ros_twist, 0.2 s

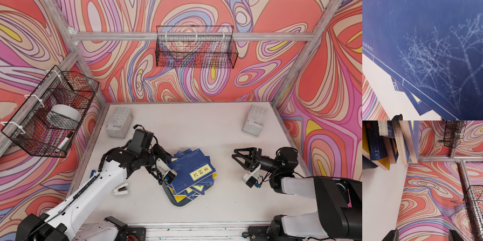R 283 -176 158, 40 92 -5, 1 5 100, 45. L 267 124 153, 35 -54 -77, -50 58 -64, 34. Camera -51 66 798, 64 -1 -77, -1 -100 0

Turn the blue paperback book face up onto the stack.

right_twist: {linear: {x: 0.000, y: 0.000, z: 0.000}, angular: {x: 0.00, y: 0.00, z: 0.00}}
right_gripper: {position: 0.045}
left_twist: {linear: {x: 0.012, y: 0.004, z: 0.024}, angular: {x: -0.05, y: 0.06, z: -0.02}}
left_gripper: {position: 0.033}
